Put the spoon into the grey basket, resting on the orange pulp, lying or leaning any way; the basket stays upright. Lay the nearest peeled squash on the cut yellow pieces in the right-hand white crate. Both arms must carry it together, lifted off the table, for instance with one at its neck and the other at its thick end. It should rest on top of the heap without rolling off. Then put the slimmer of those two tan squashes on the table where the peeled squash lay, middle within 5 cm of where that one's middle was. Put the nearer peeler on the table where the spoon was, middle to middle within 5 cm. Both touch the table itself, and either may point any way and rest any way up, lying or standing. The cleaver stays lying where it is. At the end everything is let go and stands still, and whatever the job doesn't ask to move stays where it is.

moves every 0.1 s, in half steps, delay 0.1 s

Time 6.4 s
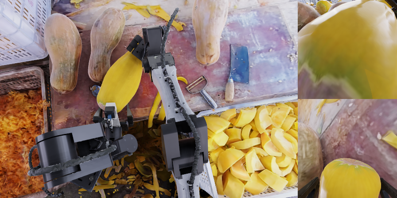C575 R494679345470577557575556464093 L471683293496526596600503503093

L506500500
L506500500
L506500500
L504500501
L506500500
L504500501
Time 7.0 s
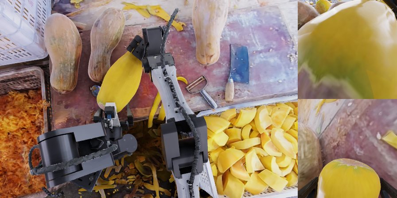C575 R494680345470577557575556464093 L471683293497526596600502503093

L504500501
hold
hold
hold
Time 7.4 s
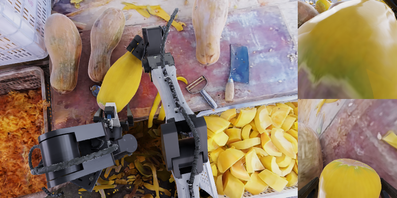C575 R494680345470577557575556464093 L471683293497526596600501503093

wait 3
R501500497500500500460 L503498501500500500485
R499500498500500500460 L503498501500500500485
R498504494498500501460 L503498501500500500490
R498504494496502501460 L504492499
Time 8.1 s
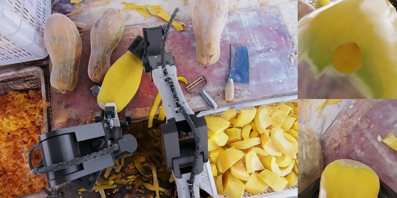C575 R495679346470576557575556465084 L471684293497527596600503502082

R498504494496502501460 L504492499
R498504494 L504492499
R498504494 L503490501
R498504494 L503490501
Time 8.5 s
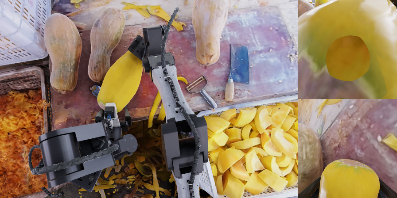C575 R495679346470576557575556465084 L471684293497528596600502503080

R493462511510500505490 L501474504510494492500
R487420530524500508490 L501456508518488485500
R485384541536500511490 L498444511525482480500
R481348554545498514490 L496430512529478475500
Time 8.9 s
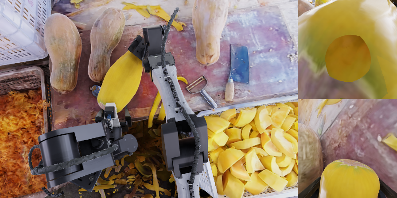C575 R495679346470576557575556465084 L471684293497528596600502503080

R478324559552498515490 L492422513534474471500
R477300566561498516490 L491414516537470468500
R490284561561500516490 L500394517537474466500
R504268558559504517490 L509374518536476464500
R523244551560508515490 L522344520536482459500
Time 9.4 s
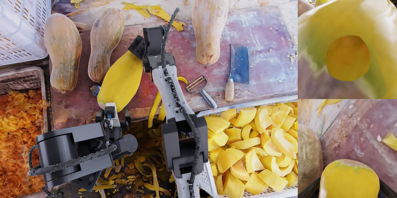C575 R495679346469576557574557464084 L471684293497528596600503502080

R538220546564510511490 L534324524536486453500
R564216543565516509490 L552316528539492448500
R588224539566522506490 L568314531537500444500
R622256526563528505490 L590330532537510442500
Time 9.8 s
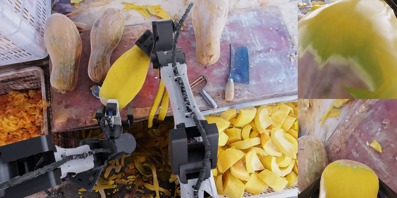C575 R503668345473575560570558458083 L476672294505527596600503494080

R647288518559536504490 L604342531533518439500
R654310504558536503490 L615354518531520438500
R654318498559534500490 L620358510530520436500
R652318490563530497490 L621358499531514434500
